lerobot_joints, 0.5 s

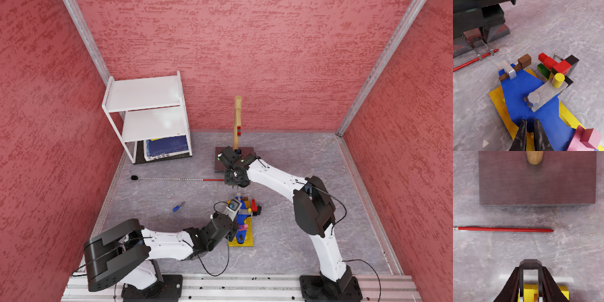R joints 44 126 104 -49 13 41, 390 16 83, 39 6 -92, 1 -100 -6, 24. L joints -61 83 24 23 -21 -13, 226 24 78, 69 -49 -54, -58 -81 -1, 8. Camera -116 57 901, 63 0 -77, 1 -100 1
{"right_j1.pos": 44.0, "right_j2.pos": 125.7, "right_j3.pos": 104.4, "right_j4.pos": -49.1, "right_j5.pos": 13.0, "right_j6.pos": 41.5, "right_grip.pos": 26, "left_j1.pos": -61.0, "left_j2.pos": 82.6, "left_j3.pos": 24.4, "left_j4.pos": 23.2, "left_j5.pos": -21.2, "left_j6.pos": -13.4, "left_grip.pos": 9}

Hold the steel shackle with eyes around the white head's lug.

{"right_j1.pos": 43.9, "right_j2.pos": 126.8, "right_j3.pos": 103.1, "right_j4.pos": -51.4, "right_j5.pos": 13.1, "right_j6.pos": 41.4, "right_grip.pos": 15, "left_j1.pos": -61.1, "left_j2.pos": 83.4, "left_j3.pos": 24.3, "left_j4.pos": 23.1, "left_j5.pos": -21.4, "left_j6.pos": -13.3, "left_grip.pos": 9}
